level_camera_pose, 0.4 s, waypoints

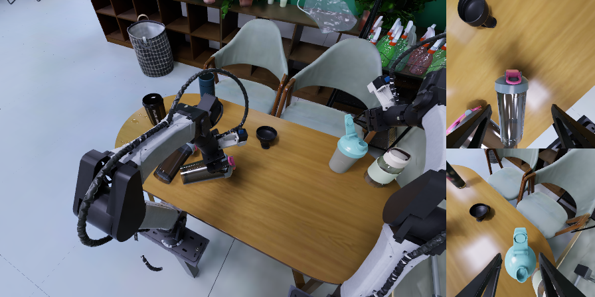R 447 466 502, -20 70 68, 95 -4 32, 58. L -5 573 421, 35 92 17, 26 8 -96, 92. Camera 714, 0 78 63, 100 0 0
R612616376480570568595496532058 L499643355535592517526508404092

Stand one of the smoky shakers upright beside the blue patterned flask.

L486643355521595522527516405093
